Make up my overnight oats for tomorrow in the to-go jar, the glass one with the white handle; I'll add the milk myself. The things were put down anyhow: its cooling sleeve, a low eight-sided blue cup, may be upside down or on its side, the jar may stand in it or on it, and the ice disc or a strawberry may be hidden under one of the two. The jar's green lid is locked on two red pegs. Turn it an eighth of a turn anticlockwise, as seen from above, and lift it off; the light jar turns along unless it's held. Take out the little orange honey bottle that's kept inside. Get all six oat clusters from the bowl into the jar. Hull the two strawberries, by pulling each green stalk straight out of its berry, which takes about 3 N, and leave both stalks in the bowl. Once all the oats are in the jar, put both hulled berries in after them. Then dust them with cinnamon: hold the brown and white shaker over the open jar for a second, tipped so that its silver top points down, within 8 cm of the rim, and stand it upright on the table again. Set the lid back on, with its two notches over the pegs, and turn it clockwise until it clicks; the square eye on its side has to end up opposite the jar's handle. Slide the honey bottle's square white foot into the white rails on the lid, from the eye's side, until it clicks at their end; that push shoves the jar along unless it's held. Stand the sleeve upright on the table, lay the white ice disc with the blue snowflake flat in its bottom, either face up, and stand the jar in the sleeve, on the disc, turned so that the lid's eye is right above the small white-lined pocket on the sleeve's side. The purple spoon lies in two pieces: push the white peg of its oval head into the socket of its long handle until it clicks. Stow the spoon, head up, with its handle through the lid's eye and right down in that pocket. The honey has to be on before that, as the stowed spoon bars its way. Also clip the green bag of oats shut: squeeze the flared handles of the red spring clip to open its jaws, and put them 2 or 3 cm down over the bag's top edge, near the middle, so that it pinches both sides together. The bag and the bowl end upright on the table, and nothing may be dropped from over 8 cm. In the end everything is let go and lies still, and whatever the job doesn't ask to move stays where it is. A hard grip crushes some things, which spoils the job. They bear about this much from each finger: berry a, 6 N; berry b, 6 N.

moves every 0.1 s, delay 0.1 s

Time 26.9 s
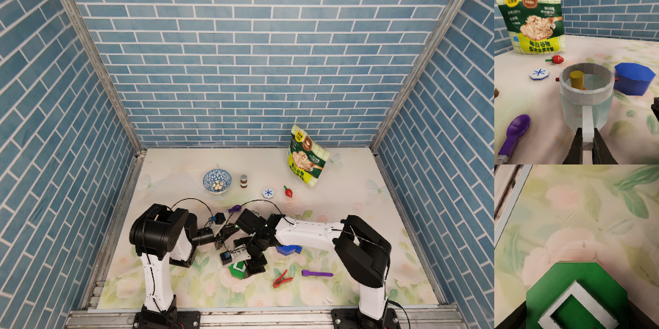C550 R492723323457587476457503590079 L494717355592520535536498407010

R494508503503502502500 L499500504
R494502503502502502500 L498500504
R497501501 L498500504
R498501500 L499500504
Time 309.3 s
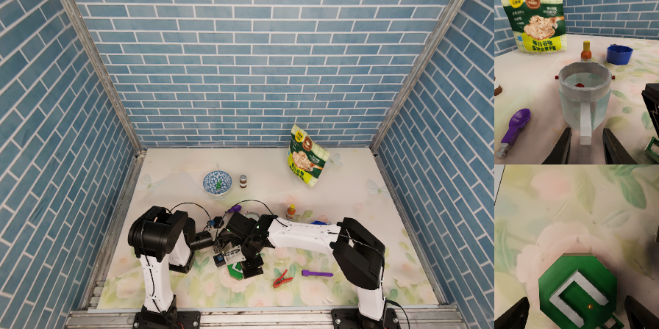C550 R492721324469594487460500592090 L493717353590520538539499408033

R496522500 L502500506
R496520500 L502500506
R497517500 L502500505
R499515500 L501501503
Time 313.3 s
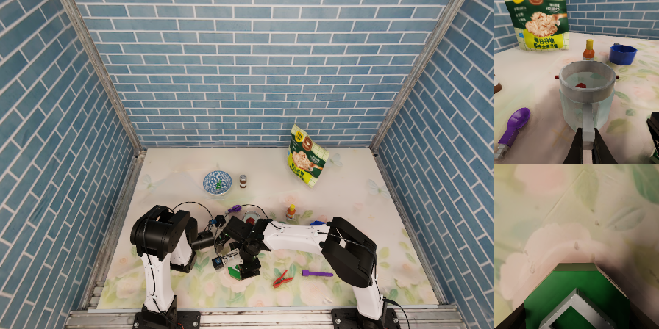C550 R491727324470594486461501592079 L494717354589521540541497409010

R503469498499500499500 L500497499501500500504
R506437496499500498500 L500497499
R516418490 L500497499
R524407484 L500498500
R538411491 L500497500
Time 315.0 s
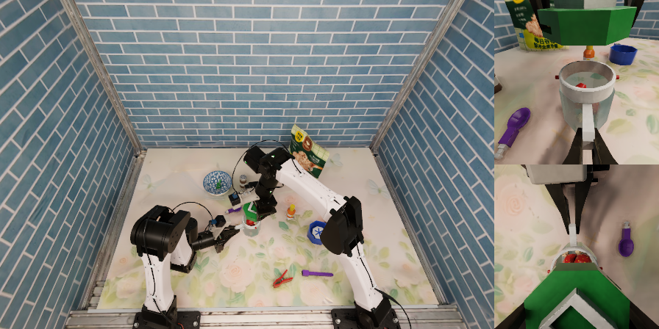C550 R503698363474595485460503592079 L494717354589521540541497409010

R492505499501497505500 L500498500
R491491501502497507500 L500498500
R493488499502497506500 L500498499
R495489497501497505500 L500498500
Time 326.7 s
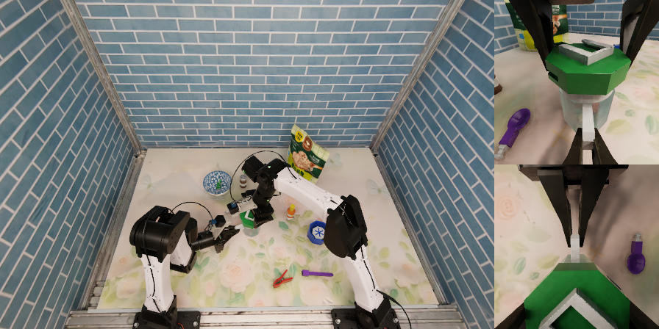C550 R501706361470594484456501590079 L494717353589521540541498409010

R501510501
R501508501
R501507501
R501509500
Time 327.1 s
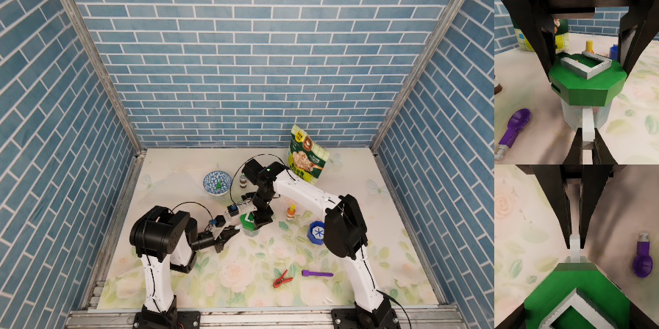C550 R501709360470594484457501590079 L494717353589521540541497409010

R501509500
R501508500
R501508500
R501508501
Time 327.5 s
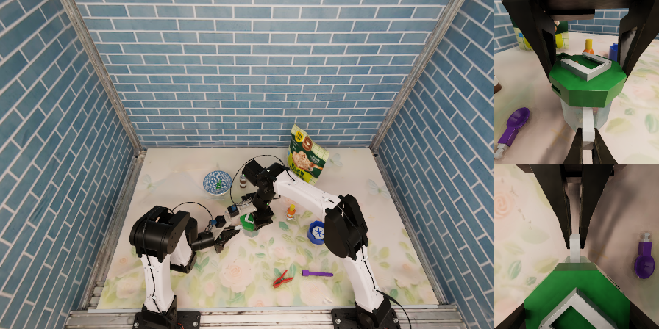C550 R501710360469594484457501590079 L494717353589522539541498409010

R501508501
R501508501
R501508500
R501508500
R501508501
R501508501
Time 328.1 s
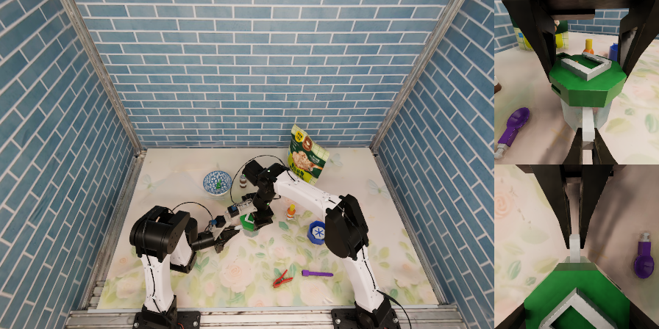C550 R501710360469594485457501590079 L494717353589522539541498409010

R501508501
R502483499499500498500
R502458497
R501459499
R501472499 L500504499
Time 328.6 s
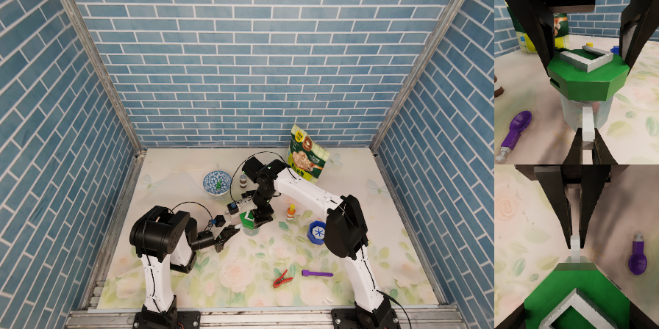C550 R500703361468594486457499590079 L494716354589520540541499409010

R505508495497500497500 L500506498
R508532492495500495500 L500506498
R506532493496500496500 L500506498
R502515499 L500506498
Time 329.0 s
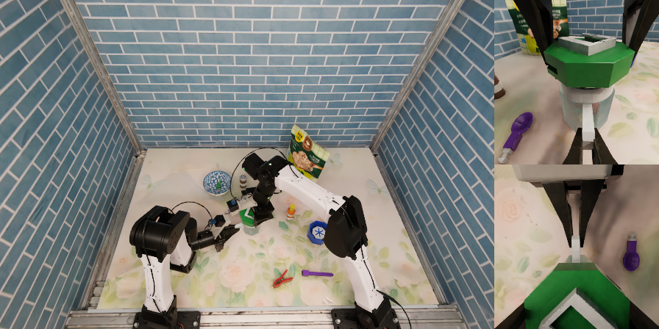C550 R501704360470594484457501590079 L494716354589520540541498409010

R499502502 L500502499
hold
hold
R501499499 L500503499
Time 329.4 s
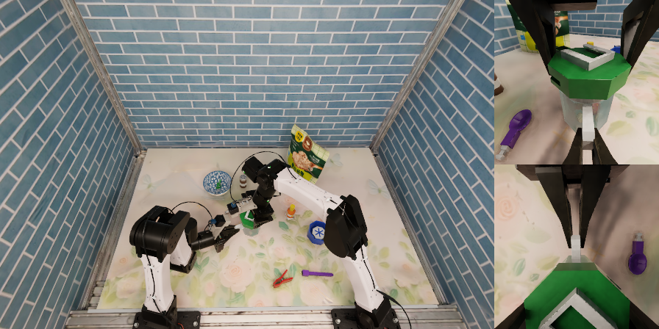C550 R501706361469594485457501590079 L494716354589520540542498409010

R502498499 L500503499
R502498499 L500503499
R502498499 L500503499
R502498499 L500503499
R502498499 L500503499
R501498499 L500503499
L500503499
L500503499
L500503499
L500503499
L500503499
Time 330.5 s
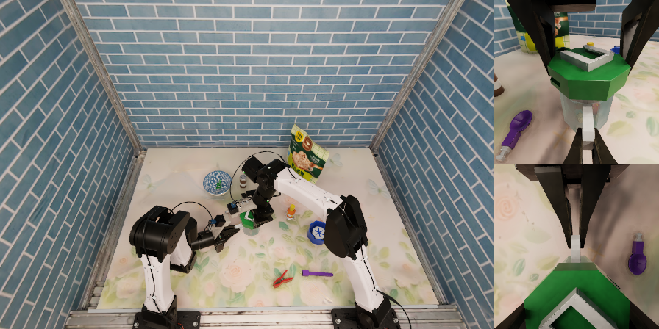C550 R501706361469594485457501590079 L494716354589520540541498409010

L500503499
L500502499
hold
R500498501
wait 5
R500499501
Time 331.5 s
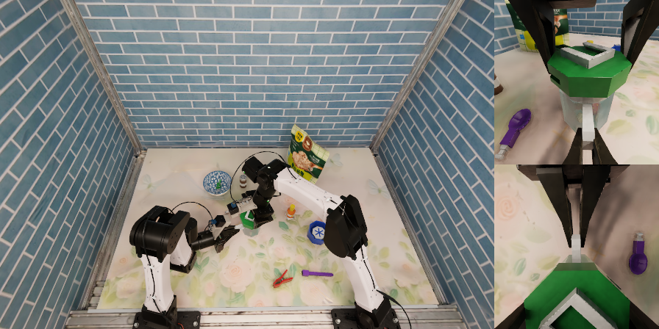C550 R501706361470594484457501590079 L494717354589521540541498409010

R500500501
R500504501
R500507500
R500510500
R501513499
R501514499
R500513500
R500511500
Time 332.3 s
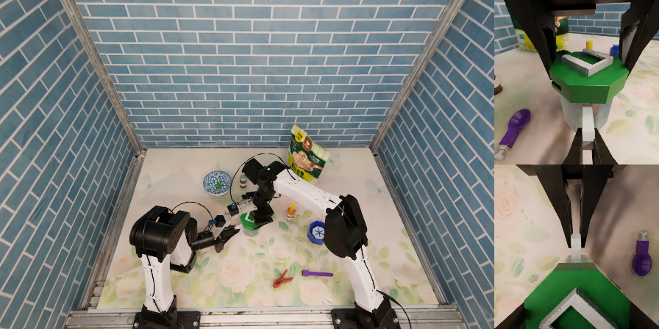C550 R501708360470594484457502590079 L494717354589521540541498409010

R500508500
R501507499
R501506499
R501506499
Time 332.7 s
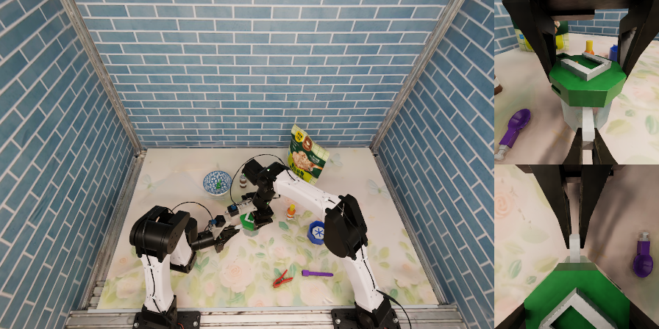C550 R501709361470594485457501590079 L494717353589521540541498409010

R501505499
R501505499
R501505499
R501504499
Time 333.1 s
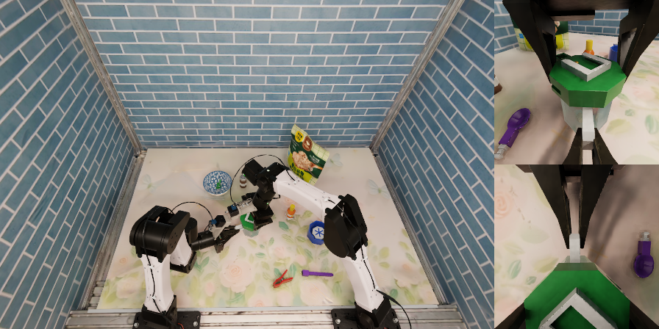C550 R501710361470594484457501590079 L494717353589521540541497409010

R501503499
R501503499
R501503500
R501503500
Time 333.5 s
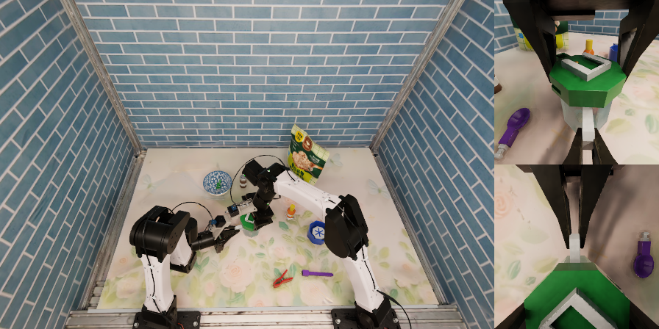C550 R501710360469594485457501590079 L494717353589521540541498409010

R501503500
R501503500
R501503500
R501503500
R501503499
R501503499
R501503499
R501503499
R501503500
R501503500
R501503499
R501503499
R501503499
R500503501500509500500
R499503503501519500500
R499503503501527500500
R499503505500532499500
R498503507500536498500
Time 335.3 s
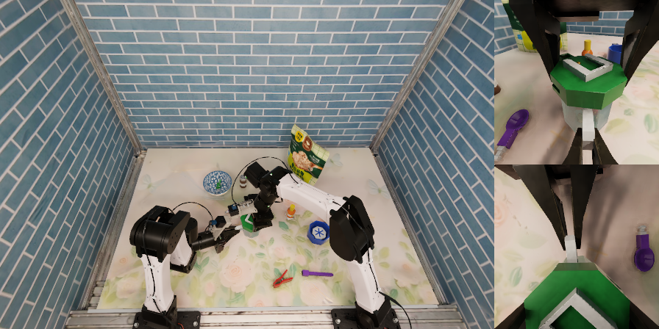C550 R502710360467594490471500596079 L494717353590521539540499408010

R497502508501536499500
R497502506501536498500
R498503505501536498500
R498503504501536498500
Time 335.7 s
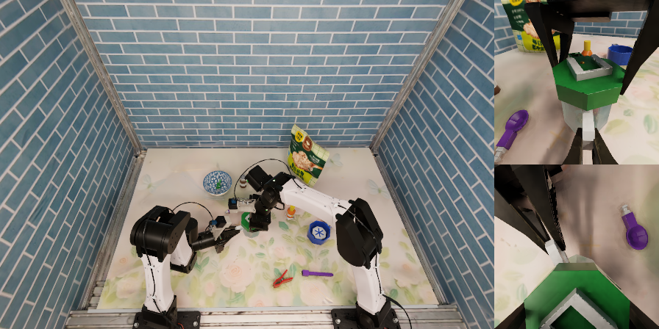C550 R503710361466594500503502600079 L494717353590521539540498408010

R498503504501536498500
R498503504501527498500
R498503504501518498500
R498503503502510499500
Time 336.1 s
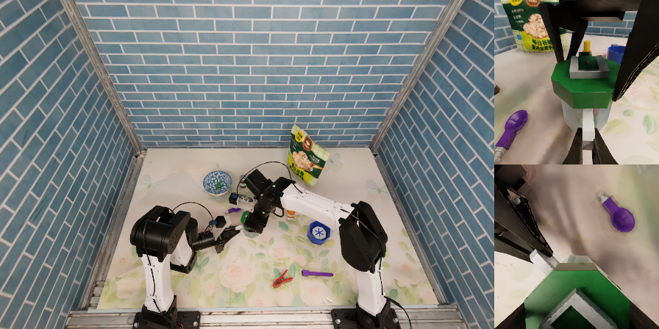C550 R504710361468594508532502595079 L494717353590521539540498408010

R498503502502506499500
R498503502502505499500
R498503502502504498500
R498503502502503498500
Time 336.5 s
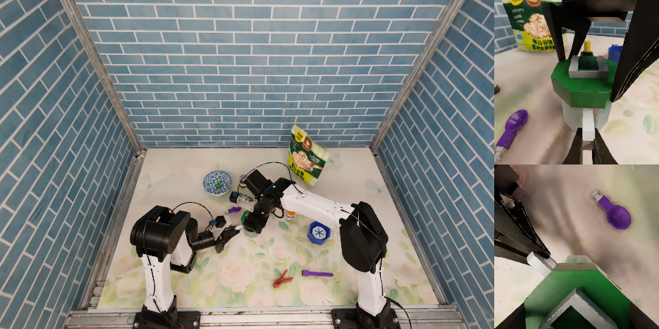C550 R504710362468594510535502593079 L494717353590521539540498408010

R498503502502503498500
R499500501501502499500
R500497500500500500500
R500497500
R500497500
R500498500500500500514
R500498500500500500513
R500497500500500500509
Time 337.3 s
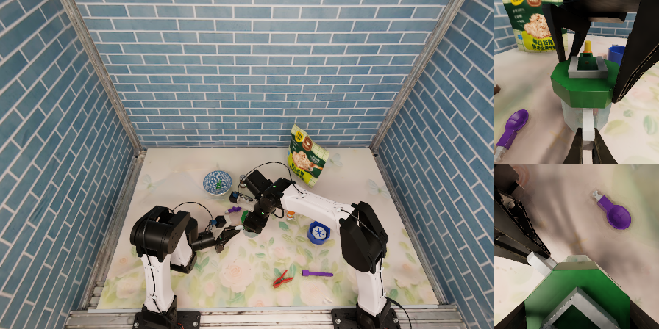C550 R504710361469594509535502593086 L494717353590521539541497409010

R499497501
R499497501
R499497502
R502467499500500499500
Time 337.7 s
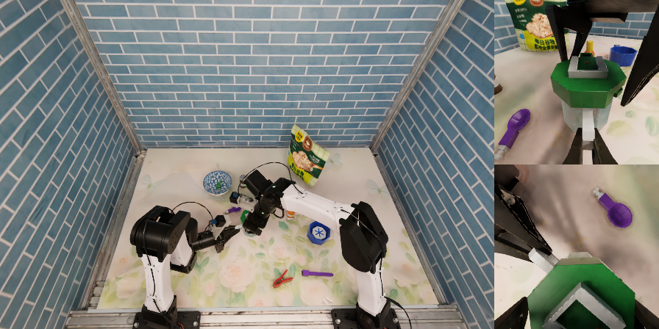C550 R504710361469595509535503593091 L494717354589521540541497409010

R504438497499500498500
R508418503500504499494
R513416506501509499494
R537450508498521496488
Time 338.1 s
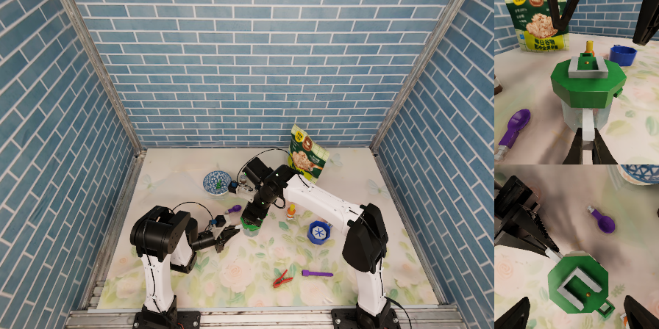C550 R503692363467594511536501593087 L494717354589521540541498409010

R557479512495532494488
R572509516493541493488
R574520520496545495488
R569529518498546496488
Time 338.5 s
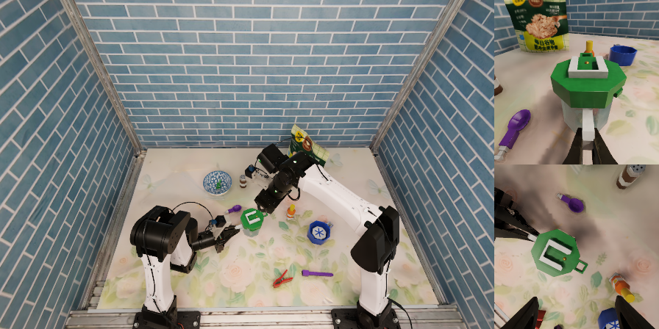C550 R520687366477596515562502579070 L494717354589521540541498409010

R563532520502545498488
R551539520504540500489
R542546520506534500493
R521529519507522502500
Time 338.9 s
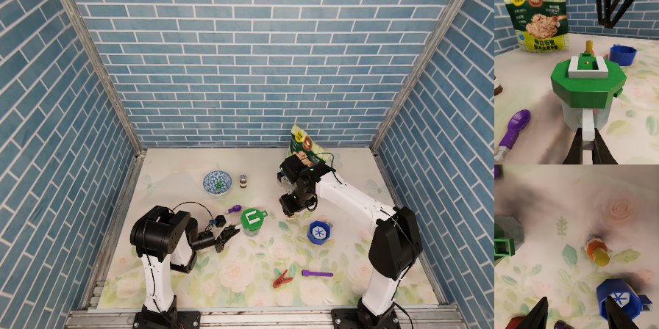C550 R544702366492599515589500546053 L494717354589521540541498409010

R505509519509513503500
R495492520510506504500
R495491516508504503500
R498492511506502501500
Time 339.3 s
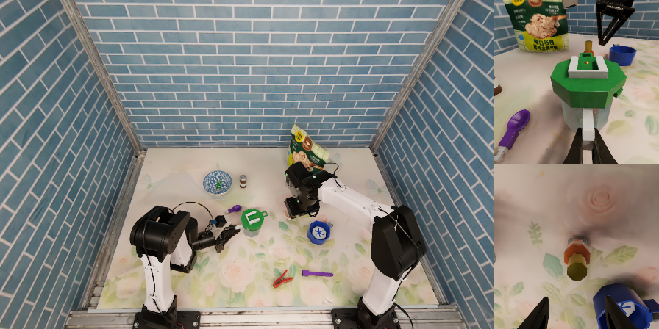C550 R548708368494598518594500534052 L494717353589521540541498409010

R499492509505502501500
R499492508504501501500
R499493508504501501500
R499493507504501501500
R499492507504501501500
R499492507504501501500
R499493507504501501500
R499493507504501501500
R499492507504501501500
R499492507504501501500
R499493507504501501500
R499493507504501501500
R499493507504501501500
R499493506504501501500
R499493506504501501500
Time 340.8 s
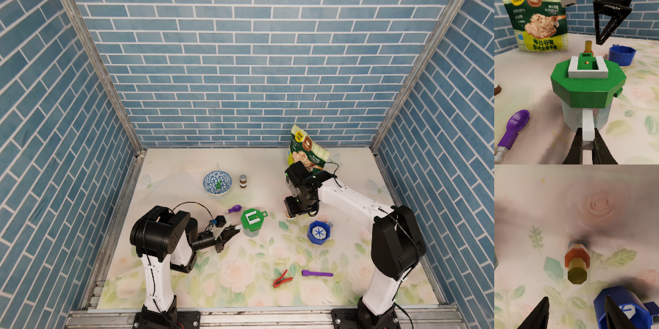C550 R548708369493598520594500533052 L494717353590521539541498409010

R499493506503501500500
R500494505
R500494505
R500494505
R500494505
R497503511503503500500
R494512517503505501500
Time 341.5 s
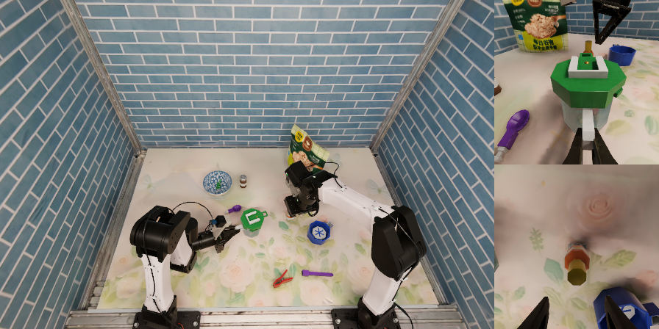C550 R548708369494598521595499532052 L494717353590521539541498409010

R494512516503505501500
R495512513501503500500
R497508509
R498505507
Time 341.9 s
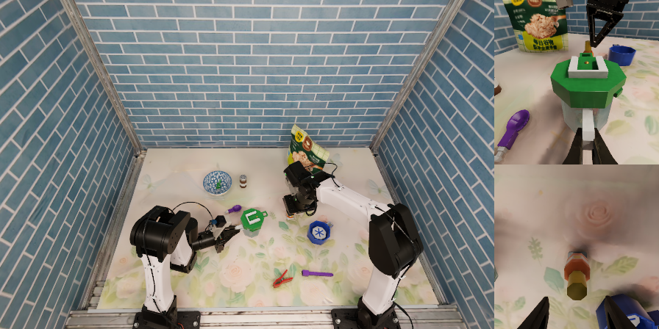C550 R547710372494597523596500529052 L494717353590521539541498409010

R497513509
R496521511
R496526512
R498524508
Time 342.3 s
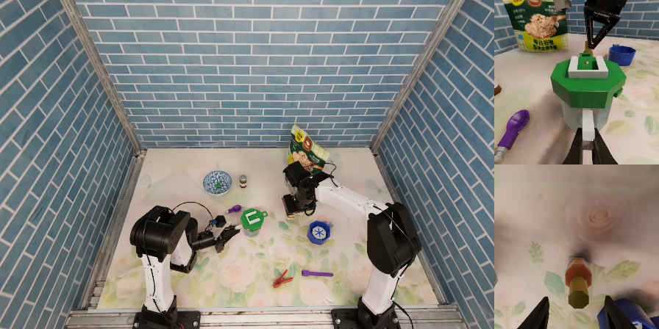C550 R546711373493597524596500529052 L494717353590521539541498409010

R500523506
R500521505
R501521505
R502522504
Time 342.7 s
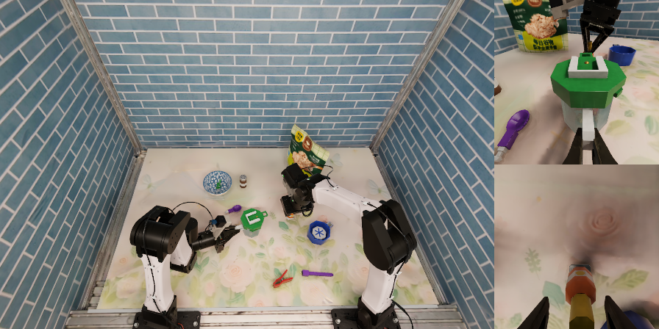C550 R545715374493597524596500529052 L494717353590521539541498409010

R502522504
R502521504
R502521504
R502519503
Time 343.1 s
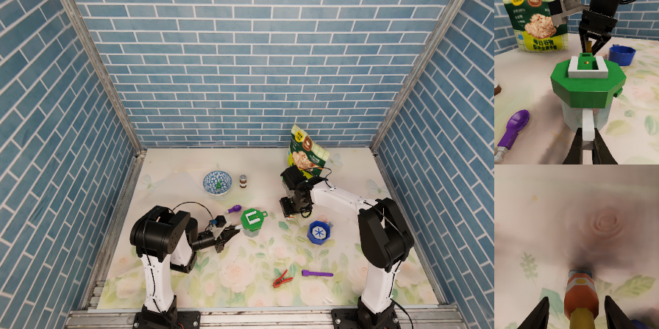C550 R545718375493597524596500529052 L494717353590521539541498409010

R502516502
R503513502
R503512501
R503512501
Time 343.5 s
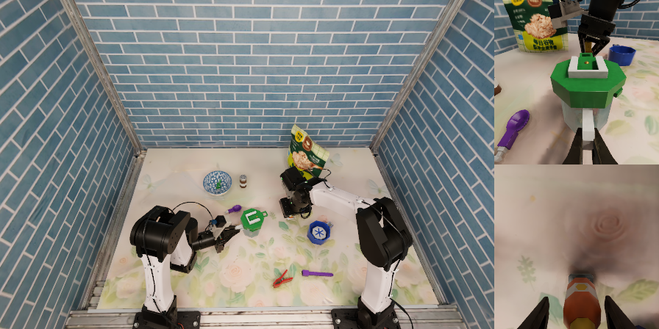C550 R545720375493597525596500529052 L494717353590521539541498409010

R503512501
R503512501
R503512500
R503512500
R503512501
R503512501
R503512500
R503512500
R503512501
R503512500
R503512500
R503512500
R503512501
R503512501
R503511500
R503508500
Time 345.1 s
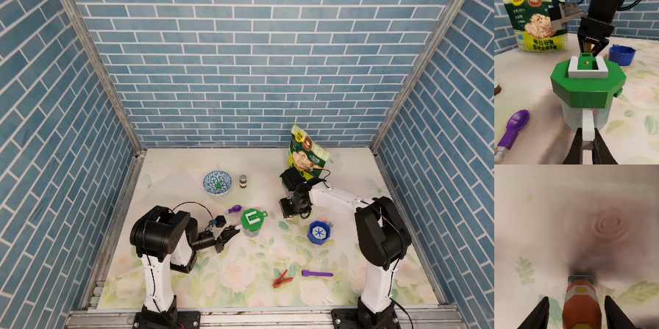C550 R545721375493597524596500529052 L494717353590521539541498409010

R503507500
R503507501
R503507501
R502507501
R502507500
R502507500
R503510501
R504513501
R504512501
R504511501
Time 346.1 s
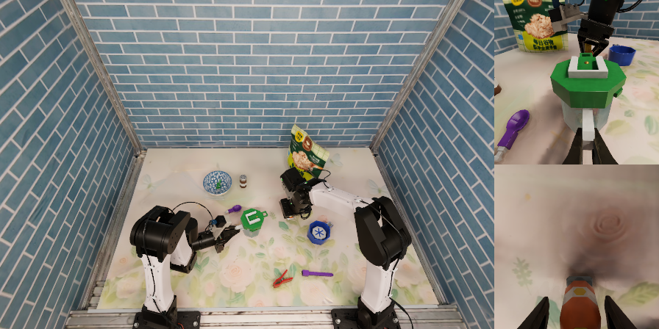C550 R545722375493597524596500529052 L494717353590521539541498409010

R502509501
R502508501
R502508500
R501505500
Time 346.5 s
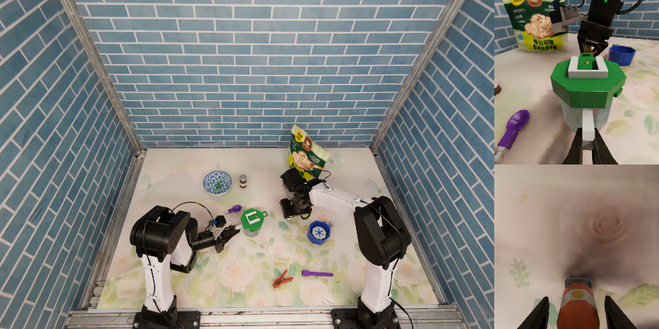C550 R546722376493597524596500528052 L494717353590521539541498409010

R500503499
R500502499
R501503499
R501503500
R501503500
R500503500
R501503500
R500503500
R500503499
R500503499
R501503500
R501503500
R501503500
R500503499
R501503500
R500502500
R500502500
R500502500
R500502500
R500502500
R500502501
R499502501
R499502501
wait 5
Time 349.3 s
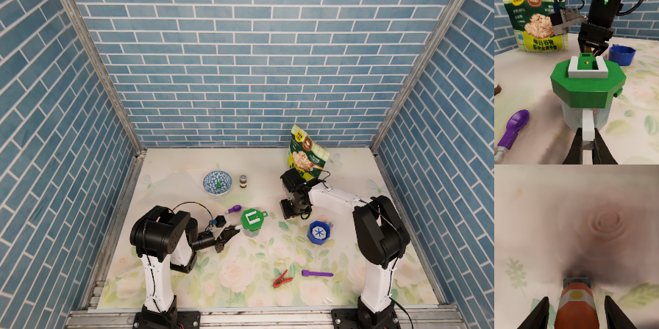C550 R546723375494597523596499528052 L494717353590521539541498409010

R500499501500500500492
R500499500500500500492
R500500500500500500484
R500500500500500500484
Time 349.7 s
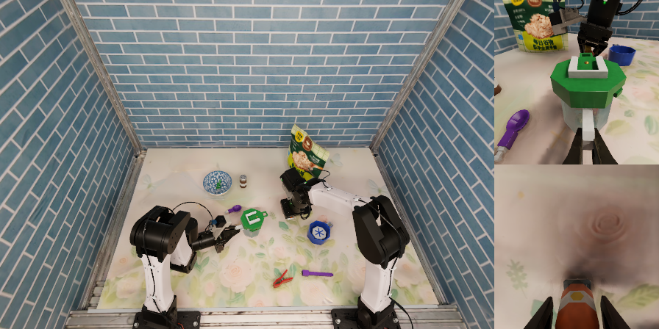C550 R546723376494597523596499528042 L494717353590521539541498409010

R500500500500500500484
R500500500500500500484
R500500500500500500484
R500500500500500500492
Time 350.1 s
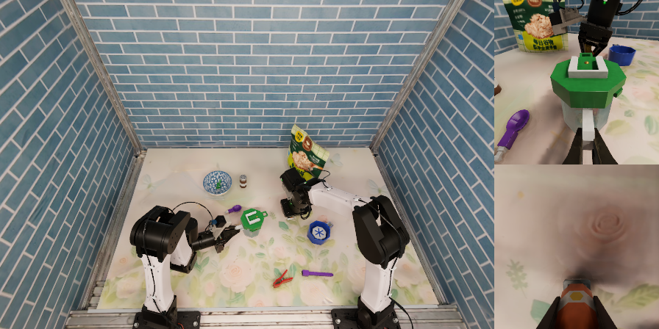C550 R546723376494597523596499528030 L494717353590521539541498409010

R500500500500500500492
R501468496498500499492
R503436493497500498490
R486419490498497499490
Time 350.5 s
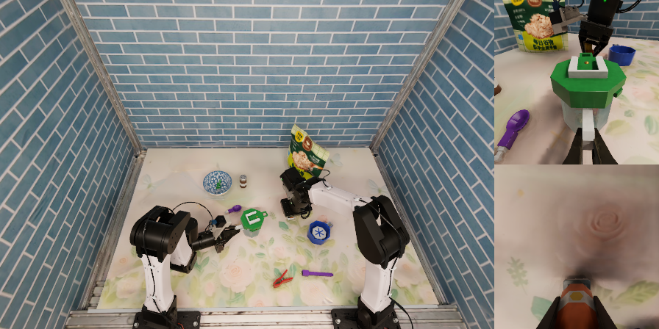C550 R546720376495598522596499528030 L494717353590521539541498409010

R471417484500495500490
R454428471499492499490
R446438462497490498490
R446455462496491498490
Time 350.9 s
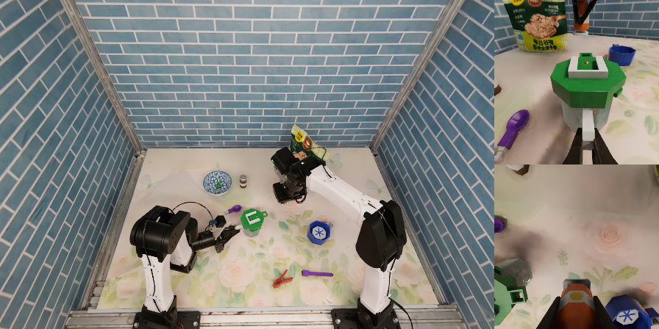C550 R533694376491596526594499535030 L494717353590521539541498409010

R451473465496493497490
R475517474494497496490
R493549483495500496490
R505547491496502497490
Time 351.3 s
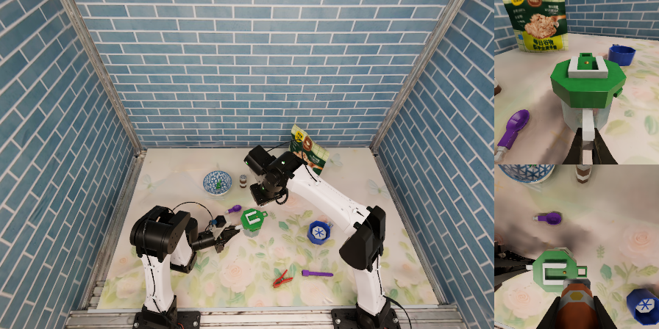C550 R516687366489597523589499546030 L494717353590521539541498409010

R503522501501503501490
R494491510506503506490
R494486510506502507490
R498487506505502505490
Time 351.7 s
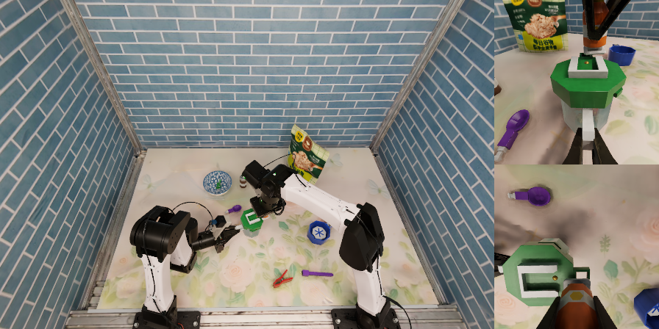C550 R518699364494598518589497545030 L494717353590521539541498409010

R499487505504502504490
R500488504504502504490
R500488503503502504490
R500488503503502503490
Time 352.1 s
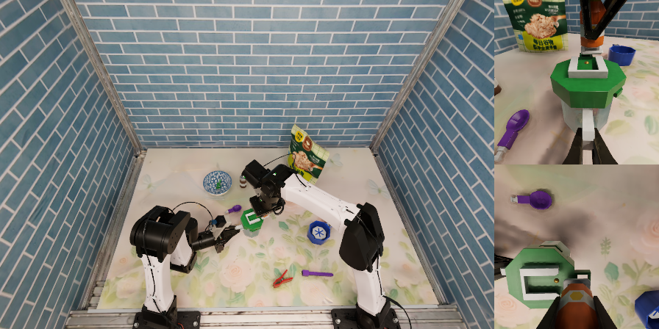C550 R517699364493598519589497545030 L494717353590521539541498409010

R501488503503502503490
R501488503503502503490
R501488503503502503490
R501488503503502503490
R500488503503502503490
R500488503503502503490
R500489503503501503490
R500489502503501503490
R500489502503501503490
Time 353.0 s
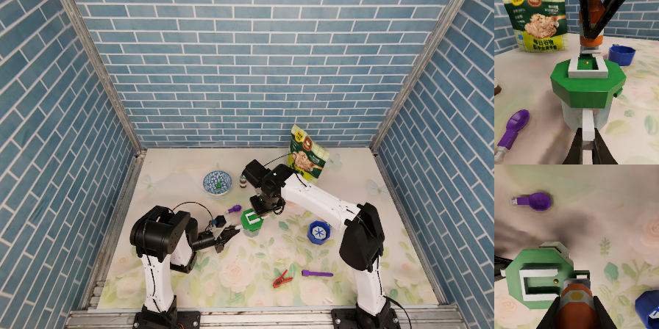C550 R517698365493598519590497544030 L494717353590521539541498409010

R500490502503501503490
R500491501502500503490
R500492501
R500493501
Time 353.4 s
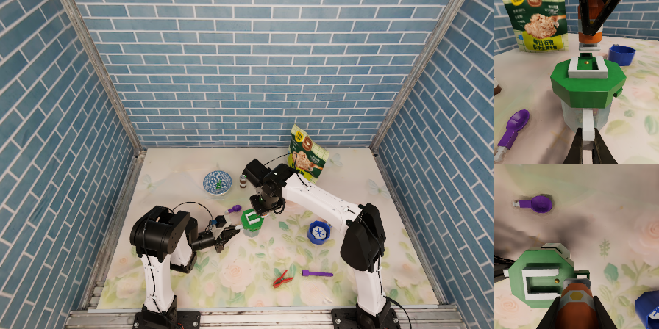C550 R517698365492598520590498544030 L494717353590521539541498409010

R500493500
R500493500
R500493500
R500497501
R499500503
R499504503
R500506502
R500508500
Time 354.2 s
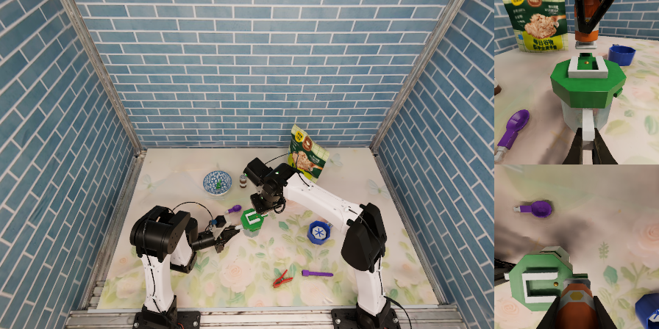C550 R517697366491597522590499543030 L494717353590521539541498409010

R500509499
R499510499
R499507499
R499504499
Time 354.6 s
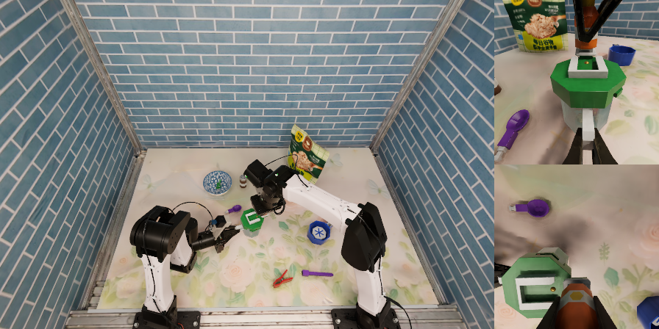C550 R517700366491597522590498543030 L494717353590521539541498409010

R499502499
R500502498
R500502498
R500502498
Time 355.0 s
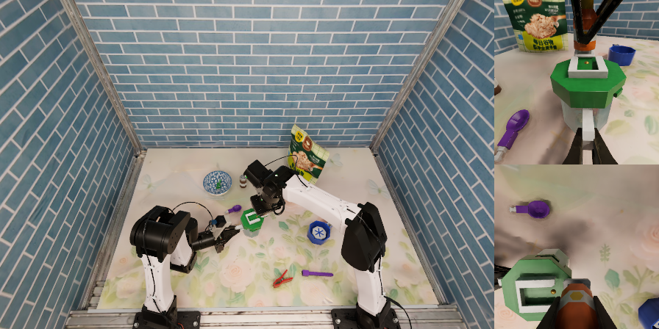C550 R517700367491597522590499543030 L494717353590521539541498409010

R500502498
R500502497
R500502497
R500501498
R500500498
R500500498
R500500498
R500500498
R500500498
R500500498
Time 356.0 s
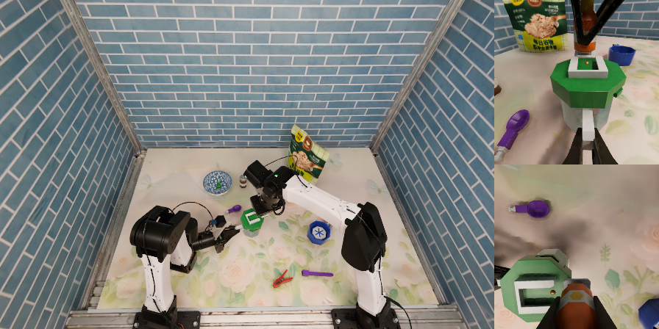C550 R517701367491597522590499543030 L494717353590521539541498409010

hold
hold
hold
hold
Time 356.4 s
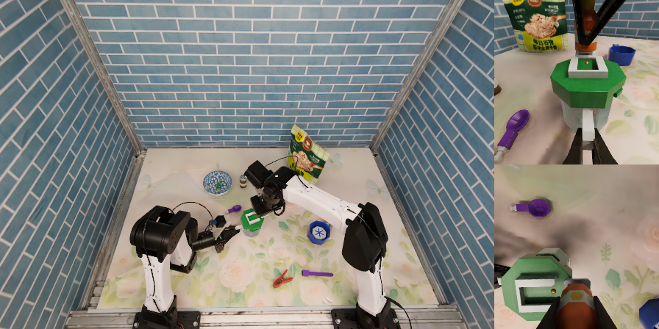C550 R517701366490597522590499544030 L494717353590521539541498409010

hold
R496502497499499500490
R492503494498499501490
R486503492498498502490
R482502491498498503490
R474501488498497504490
R468500486498497506490
